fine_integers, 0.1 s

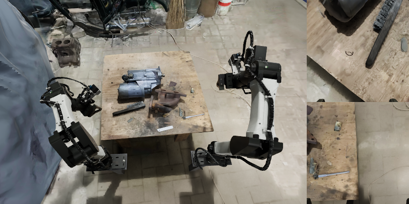R 277 -326 295, 44 -1 -90, 1 -100 1, 94. L 262 324 155, 37 -47 -80, -74 -67 5, 62. Camera -142 49 900, 48 -3 -87, -4 -100 1
27707,-32646,29461,30513,179,7055,9400,26196,32373,15458,25011,-10927,7935,6188

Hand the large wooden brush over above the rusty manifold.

27706,-32646,29462,30513,179,7056,9400,26247,31454,12805,22273,-13625,8475,5462
